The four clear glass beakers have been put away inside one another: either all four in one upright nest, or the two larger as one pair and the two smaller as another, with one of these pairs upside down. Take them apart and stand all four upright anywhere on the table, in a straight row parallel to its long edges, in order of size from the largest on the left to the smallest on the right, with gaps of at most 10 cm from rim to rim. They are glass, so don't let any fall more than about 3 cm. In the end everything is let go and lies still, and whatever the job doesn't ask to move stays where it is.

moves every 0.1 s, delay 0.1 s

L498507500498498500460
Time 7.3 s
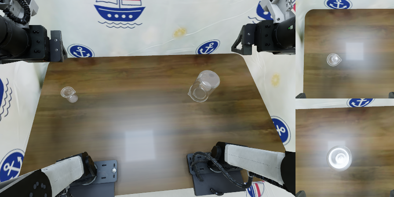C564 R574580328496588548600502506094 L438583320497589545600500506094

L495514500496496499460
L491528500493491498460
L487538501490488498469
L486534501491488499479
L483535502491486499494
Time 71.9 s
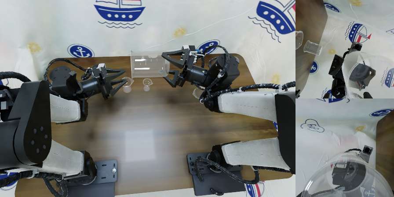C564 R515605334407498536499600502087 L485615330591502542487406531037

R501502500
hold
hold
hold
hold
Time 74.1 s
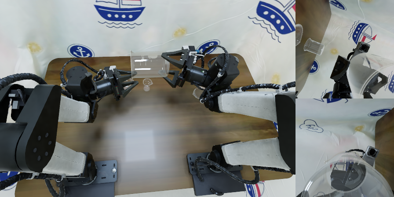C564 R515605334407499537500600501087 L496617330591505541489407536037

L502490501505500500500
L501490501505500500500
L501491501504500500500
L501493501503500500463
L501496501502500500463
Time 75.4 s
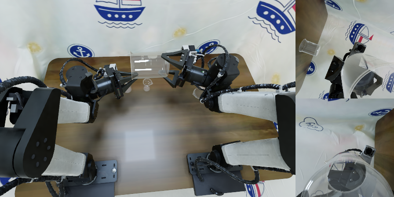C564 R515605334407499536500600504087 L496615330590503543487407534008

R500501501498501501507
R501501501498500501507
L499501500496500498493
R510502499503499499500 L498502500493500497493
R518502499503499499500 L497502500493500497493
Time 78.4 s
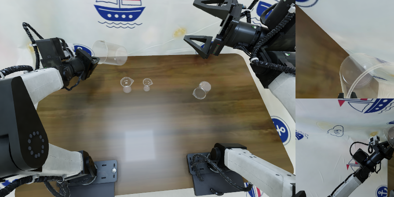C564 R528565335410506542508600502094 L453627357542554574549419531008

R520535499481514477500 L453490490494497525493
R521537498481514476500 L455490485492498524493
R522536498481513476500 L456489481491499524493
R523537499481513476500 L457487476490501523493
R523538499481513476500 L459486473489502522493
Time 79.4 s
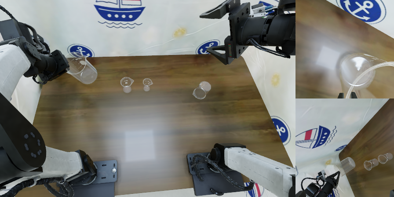C564 R543576337446559560546580462094 L426627343507586551587470539008

R524532493481512475500 L475488460485505514493
R524531492481513475500 L482501469489503510493
R526531491481514476500 L487513478493500506493
R526531491481514476500 L491514487497498503493
R527530491481514476500 L494516490499496501493
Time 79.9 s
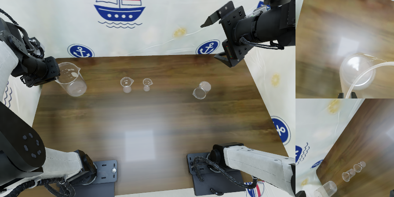C564 R549583336473578556557560444094 L420628333499593537594489532008

R527529490481514475500 L492509495501495501493
R527528489481515475500 L491503498502494501493
R528527488481515474500 L491500499502494501493
R529526487481515474500 L491500498502493501493
R530526486481515474500 L492500497502493500493
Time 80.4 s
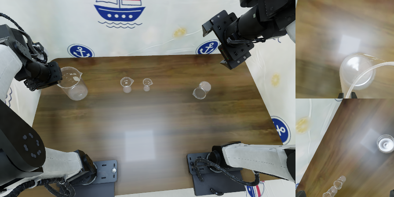C564 R556590337502589545557536427094 L420631332499594535595490530008

R530525485481515473500 L492500497502493500493
R528531485482513476500 L494500497501494500493
R525537485484510478500 L496500498501495500493
R520545484486507483500 L498500499500497500493
R514553485488504487500
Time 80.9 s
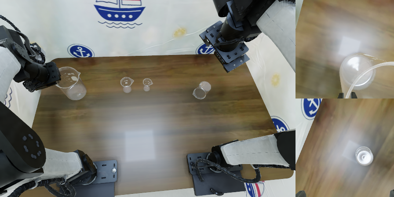C564 R563599336527591531549514414094 L418631332497593536594490534008

R509554491491501490500
R506537495494500493500
R504533497496499494500
R504532497497499494500
R505538493495499494500
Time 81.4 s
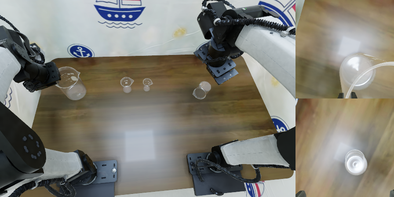C564 R564615335532591525547508412094 L418631332497593536593489535008

R505534493495499494500
R504527494496499494500
R504523494495499494500
R505521492494499494500
R506520490493499494500
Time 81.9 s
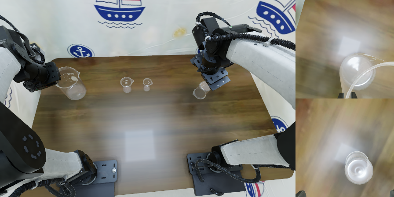C564 R564625335532591527547509412094 L418631332497593536593489535008

R506521489492499494500
R506521488492499493500
R506522488491499493500
R507522487491499493500
R507519486491498493500
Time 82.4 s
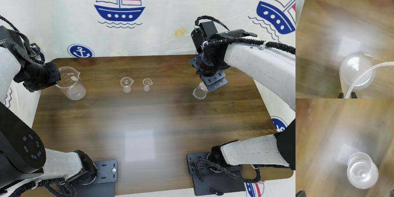C564 R564628336532590528547511412094 L418631332497593536593489535008

R507516486491498493500
R507513486491498493500
R507512486491498493500
R507512486490498493500
R507512485490498493500
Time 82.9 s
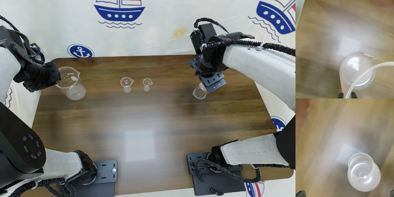C564 R564629336532590529547511412094 L418631332497593536593489535008

R506511486491499494500
R505508487492499495500
R504504490494499497500
R503501494496499498500
R502500496
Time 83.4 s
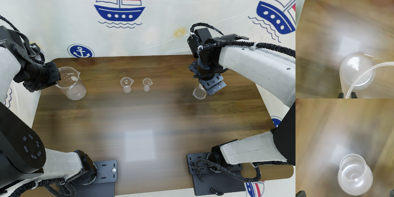C564 R565632334536590523548503412094 L418631332497593536593489535008

hold
hold
hold
hold
hold
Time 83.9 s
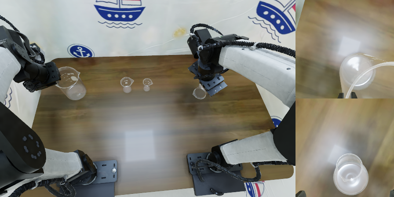C564 R566632333537590521548501413094 L418631332497593536593489535008

L500500501
L500500503
L499499506
L499498508
L500498509
L502500509
L503502509
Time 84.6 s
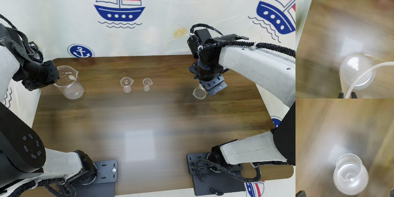C564 R566632333537590521549501413094 L416630332494593536593492536008

L504503508
L504502507
L505502506501500497493
L505501506501500497493
L505501506501500497493
L505501506501500497493
L505501506
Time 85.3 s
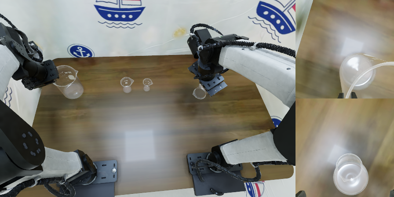C564 R566632333537590521549501413094 L416630333494593536593492536008

L505501506
L505500505
L504500503
L503500502
L502500502
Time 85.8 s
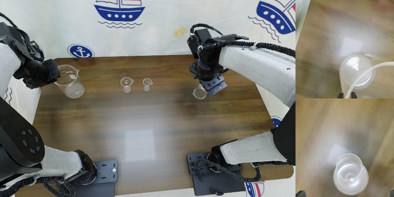C564 R566632333537590521549501413094 L417631334495593536593491537008

hold
hold
hold
hold
hold
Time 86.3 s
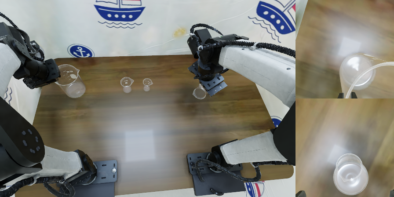C564 R566632333537590521549501413094 L417631334496593536593490536008

R500501501502500501486 L499500499
R501502501502500501486 L500500498
R502504501504500501493 L500500496
R504507500505500501500 L500501495
R506507500506500502500 L500502494
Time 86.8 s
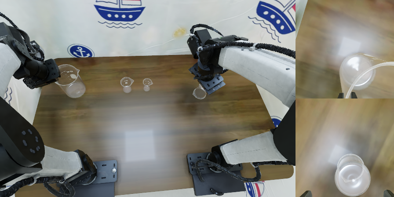C564 R566634333537590522549502413080 L417631334496593536593490536008

R507503502508500502500 L500503494
R507500504509500503500 L500503494500500501527
R506500504510500503500 L501503494500501501527
R505501504508500502500 L500503493499500500520
R504501504508500502500 L501504491
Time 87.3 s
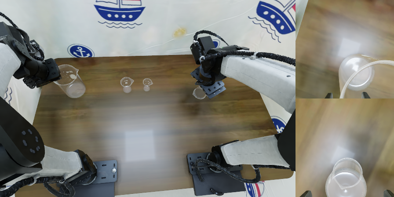C564 R568637332536590526548506413080 L417630335496593538593489536033

R502502505505499502500 L501504491
R502504504503500501500 L501503491
R501508503499500500500 L501497492
R500514502496500500500 L500490494
R501516501494500499500 L501482492
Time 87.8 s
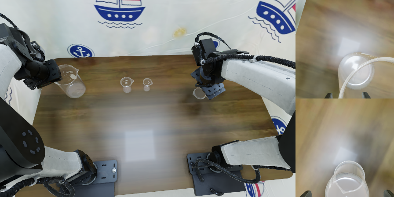C564 R569639332536589528549507413080 L418631334497593537593489536034

R501512502496500499500 L501478491
R500506504498500500500 L499474492
R500503505 L498474494
R500502505 L498481494
R499500506 L498484492
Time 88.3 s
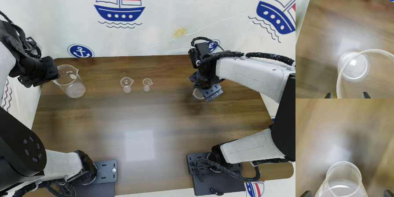C564 R569644332537590522549501413080 L418625332497593537593489536034

R500499505 L498485492
R500499505 L497483493
R500500505500500501500 L497482494
R500500505 L498482494
R500499505 L498483494
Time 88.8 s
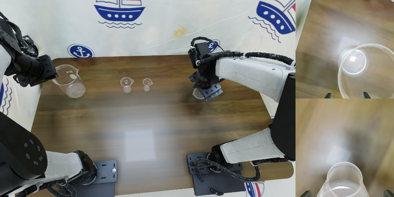C564 R569645332537590522549501413080 L419622331497593536592489537034

R499498504 L498486495
R499499502 L497489497
L497491497
L497491498
L497491498
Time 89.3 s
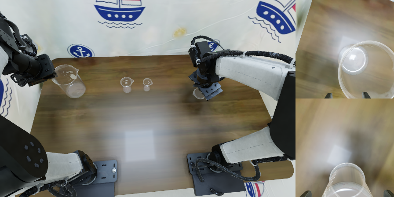C564 R569644333537590522549501413080 L419620330497593536592489537034

L497492499
L499496498
L500498499
hold
hold
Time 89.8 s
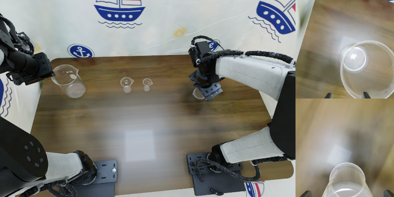C564 R569644333537590522549501413080 L418618329497593536593490536034

hold
hold
hold
R500500500500500500460 L503497507504499499500
R500500500500500500460 L506495514507498497500
R500500500500500500460 L512490527513495493506
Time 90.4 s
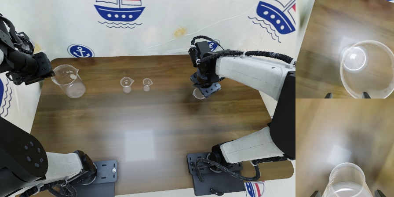C564 R569644333537590522549501413055 L418618329497593536593489536034

R500500500500500500460 L517486539519493490506
R500500500500500500460 L515487535517493491500
R501500500500500500460 L519486538518493489500
L523485540520493486500
R500491500 L529484543521494482507
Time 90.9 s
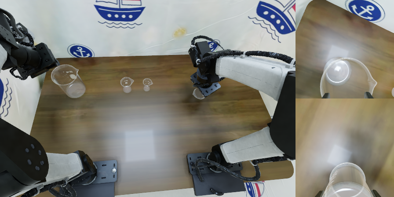C564 R569644333537590522549501413051 L423613339503586550589475539039

R499483500501499501490 L533484542522494480507
R492476500503497505490 L536486538521495478508
R486473497505494509490 L539486535521497477500
R479472495507490514490 L541485532520499475506
R474474496509488518490 L542483529520500475500
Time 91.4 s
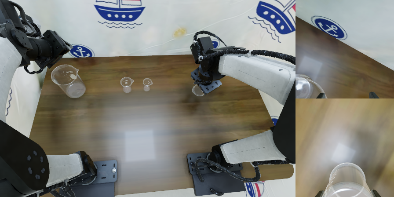C564 R566639335531591527551508414051 L434607351517571568578448535051

R470480495509486520490 L545482525519502474506
R468485494509485521490 L547482521518504474500
R467488495510485522490 L548482515517506473506
R466486499512485522490 L548483510516508473500
R464483501513485523490 L549484504514510473506
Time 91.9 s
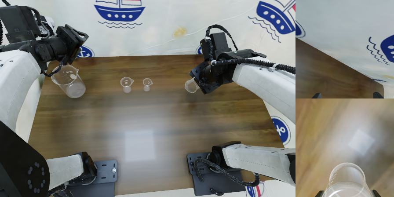C564 R557632333504592540559530425051 L449603357537550578559422522060

R463481503514485523490 L550484499513512474500
R463480503515485524490 L551485493512514474506
R463479503515484524490 L551487487511515475505
R463477503515484524490 L550490481510517476507
R463475504516484524490 L548491476509518477500
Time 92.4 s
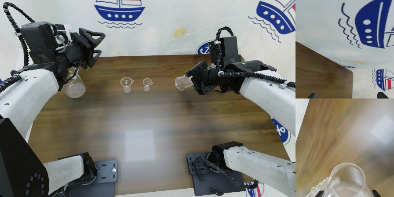C564 R546628333475584549558553438051 L466602354559529575534406509070

R470478503514487519490 L536490481508514483500
R471478503514488518490 L534492477506515485500
R470476503515487519490 L534496473506516485500
R474477502514489517490 L532502472504515487500
R472475501515488519490 L532507468502516488508
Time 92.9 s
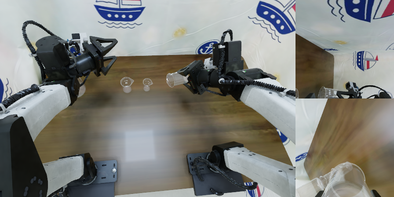C564 R537624334453571552553570451051 L479601346575512565515401501073

R470472502516488521490 L532509467502517488508
R474474502514489519490 L526511471500515490505
R472471501515489520490 L520511477499511492500
R469468501516487523490 L515505483501508494500
R466468499517486525490 L512504487501506496500
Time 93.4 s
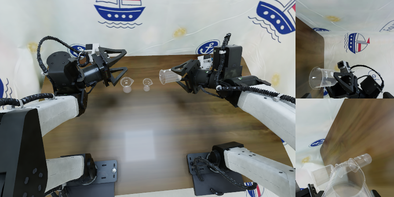C564 R530621334436556553544583466051 L487603337585502553503400498081

R463466498517484526490 L509507490499504497500
R462465498517484527490 L506508492499503498500
R463466496517483526490 L506510493498503498500
R470468494515486521490 L506511493498502499500
R474467493515487519490 L505512493497502499500
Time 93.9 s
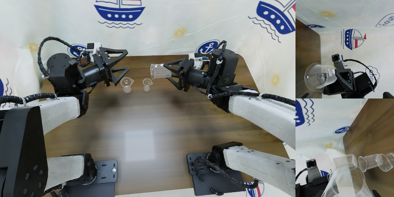C564 R520616336419531550524595481051 L488602336586499550501400496081

R477467492514488517490 L504509495498501499500
R478473490512488515490 L502505497
R480477488510489513490 L502501499
R483479488510490512490
R485480488509491511490
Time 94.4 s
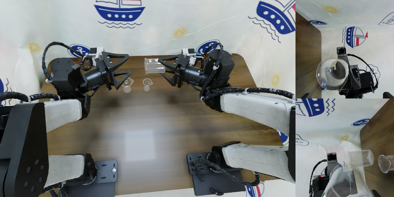C564 R514611337412514545511599492051 L489605334587499549500400498081

R486482487509491511490
R485482486509491510490
R487484486508492509490
R490485486507493507490
R493487487505494505490
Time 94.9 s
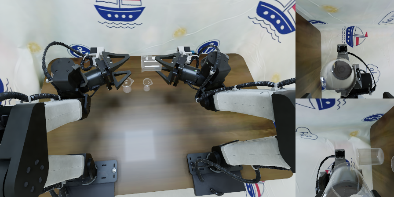C564 R511608337409504541503600497051 L490604334587499549500400498081

R495490487504495504490
R495492487503495503490
R495493487503495502490
R495494489503496502490
R497494493503498502490
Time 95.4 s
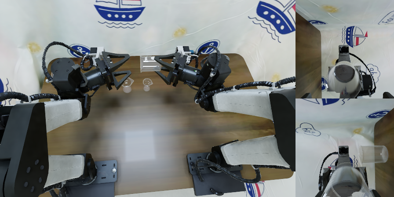C564 R510607335408501539500600499051 L490604334587499549500400498081

R499494496503499501490
R500495499
R500497500
R501497500
R501497500
R500497500
